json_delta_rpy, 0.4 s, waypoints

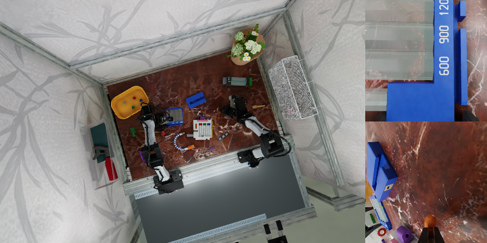R 361 -177 34, 41 57 -71, -43 -57 -70, 6. L 384 217 16, -11 -49 -87, -99 15 4, 70. Camera 285 116 1378, 5 -1 -100, -27 -96 0

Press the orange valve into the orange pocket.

{"right": {"position": {"x": 23.6, "y": 44.3, "z": 56.4}, "rotation": {"roll": -6.5, "pitch": -0.2, "yaw": 1.8}, "grip": 0.01}, "left": {"position": {"x": 4.0, "y": 11.9, "z": 26.0}, "rotation": {"roll": 0.1, "pitch": -1.5, "yaw": -0.5}, "grip": 0.71}}
